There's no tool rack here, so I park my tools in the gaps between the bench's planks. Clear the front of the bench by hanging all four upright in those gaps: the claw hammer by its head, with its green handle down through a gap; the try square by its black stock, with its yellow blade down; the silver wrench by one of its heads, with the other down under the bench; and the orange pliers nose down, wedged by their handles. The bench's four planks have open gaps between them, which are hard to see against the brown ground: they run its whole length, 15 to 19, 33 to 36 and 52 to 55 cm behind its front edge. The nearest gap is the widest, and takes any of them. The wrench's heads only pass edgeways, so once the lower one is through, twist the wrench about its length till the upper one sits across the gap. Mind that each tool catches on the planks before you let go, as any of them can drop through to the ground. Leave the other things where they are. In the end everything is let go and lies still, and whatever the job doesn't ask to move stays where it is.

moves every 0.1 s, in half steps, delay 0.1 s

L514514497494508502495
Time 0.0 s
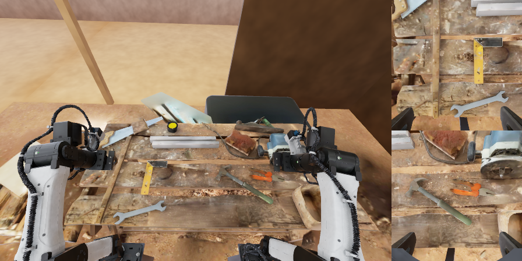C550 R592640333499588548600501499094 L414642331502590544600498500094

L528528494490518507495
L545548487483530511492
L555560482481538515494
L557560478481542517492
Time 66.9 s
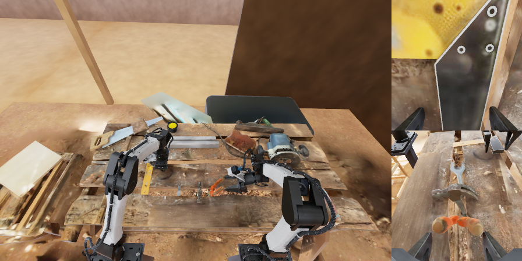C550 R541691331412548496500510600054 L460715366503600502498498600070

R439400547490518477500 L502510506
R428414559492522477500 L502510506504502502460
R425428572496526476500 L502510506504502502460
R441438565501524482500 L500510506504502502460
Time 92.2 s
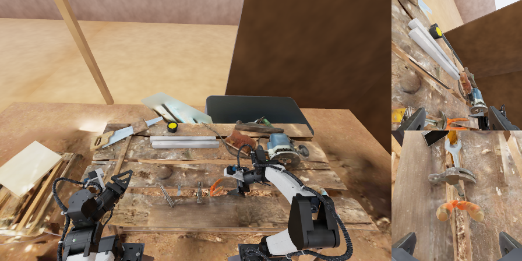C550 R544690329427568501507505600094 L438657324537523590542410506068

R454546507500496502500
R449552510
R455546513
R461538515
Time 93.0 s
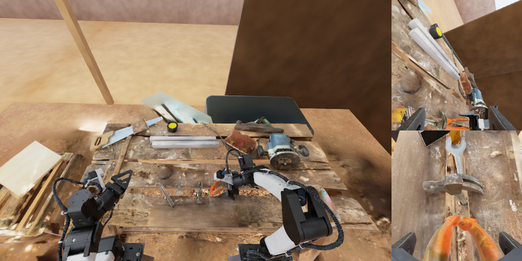C550 R534700329426567499504505600094 L438657324537523590542410506068

R498510504
R498510502
R500508502
R500506502
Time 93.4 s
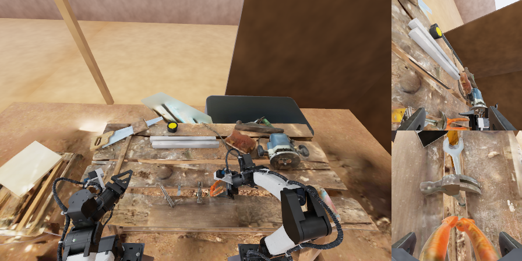C550 R533700330426567500505505600094 L438657324537523590542410506068

R502504502500500498460
R502502502500500498460
R502502502502500498460
R502502502500500498460
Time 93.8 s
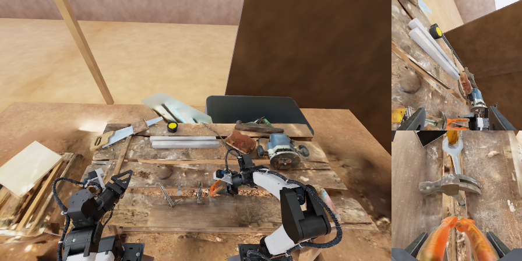C550 R533701330426567500505505600066 L438657324537523590542410506068

R492496501501500488460
R484490499502498476460
R470484500503496464490
R462480501505496456490
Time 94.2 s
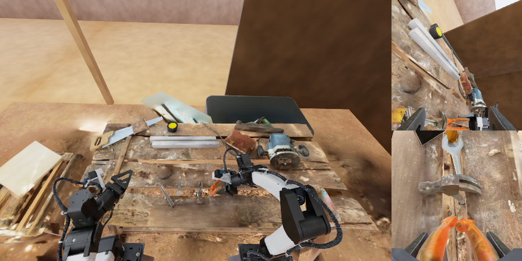C550 R532700330430571499504505600066 L438657324537523590542410506068

R460482501505496458490
R464482501503498462490
R474482506500502470490
R480480505498504476490
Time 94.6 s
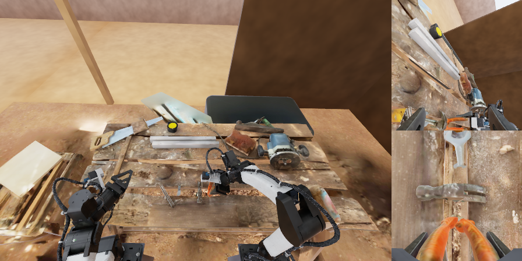C550 R525700329448585498499501600066 L438657324537523590542410506068

R488480505499504486490
R492480505500504494490
R496480504
R496478506
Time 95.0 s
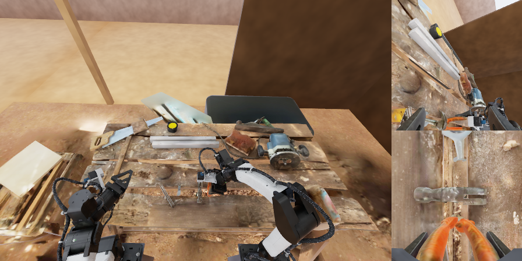C550 R523701330455589498500502600066 L438657324537523590542410506068

R496478504
R496478504
R496486504
R494492502
